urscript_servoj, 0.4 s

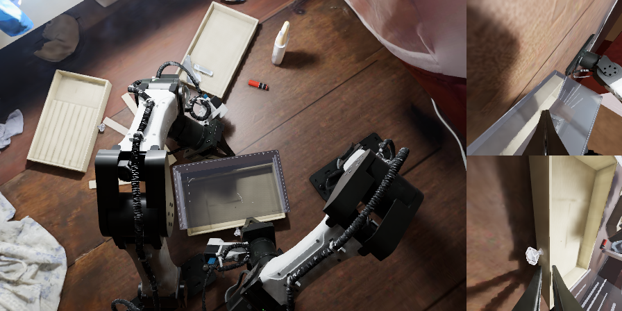R joints 104 111 67 -65 30 43, 21 24 28, 56 -16 -82, 74 -35 57, 15. L joints -35 122 80 -75 48 13, 175 -23 54, -67 -44 -60, -26 -61 75, 0. Camera 46 56 856, 15 -10 -98, -56 -83 0
servoj([1.8064, 1.9436, 1.1734, -1.1344, 0.5308, 0.7458]) # right
rq_move(213) # right
servoj([-0.6078, 2.1328, 1.3985, -1.3006, 0.8440, 0.2222]) # left
rq_move(255) # left

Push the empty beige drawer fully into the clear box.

servoj([1.7931, 1.9972, 1.2086, -1.2351, 0.6023, 0.7704]) # right
rq_move(212) # right
servoj([-0.6085, 2.1351, 1.3984, -1.2835, 0.8601, 0.2247]) # left
